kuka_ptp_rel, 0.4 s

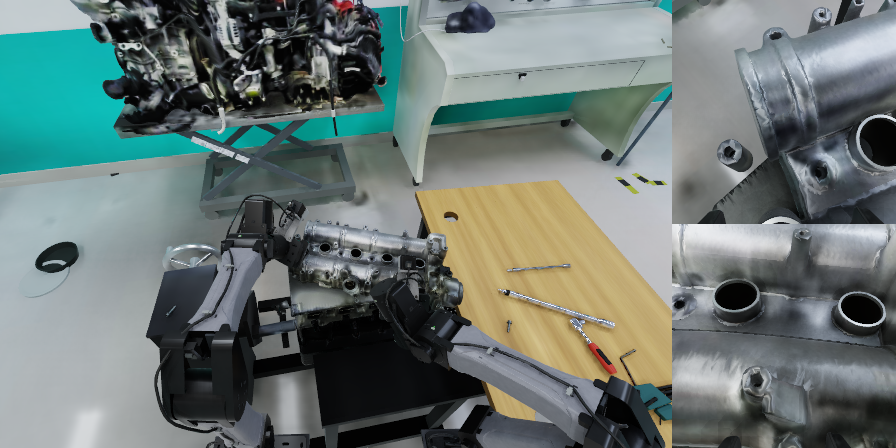R joints 43 66 45 -24 42 32, 295 -98 193, 83 -11 -54, -12 -99 2, 40. L joints -3 90 76 -35 21 22, 421 151 213, 58 -39 -72, -55 -84 1, 60. Camera -111 52 871, 68 0 -74, -2 -100 -2

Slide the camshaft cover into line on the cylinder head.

R: PTP_REL {A1 0.01, A2 0.11, A3 0.05, A4 0.07, A5 0.02, A6 0.02}
R: GRIP(38.6)
L: PTP_REL {A1 -0.03, A2 -0.07, A3 0.11, A4 0.47, A5 0.07, A6 -0.36}
L: GRIP(59.4)
